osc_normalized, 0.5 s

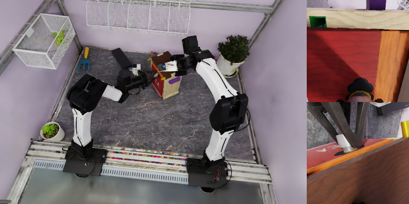R 435 -76 223, 38 51 -77, 79 24 56, 0. L 438 4 156, 56 -83 -3, 3 -2 100, 28. Camera -160 -30 888, 50 3 -87, 10 -100 2

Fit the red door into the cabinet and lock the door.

[0.000, 0.000, 0.000, 0.000, 0.000, 0.000, 1.00, 0.001, 0.019, 0.024, 0.023, 0.009, -0.011, 1.00]
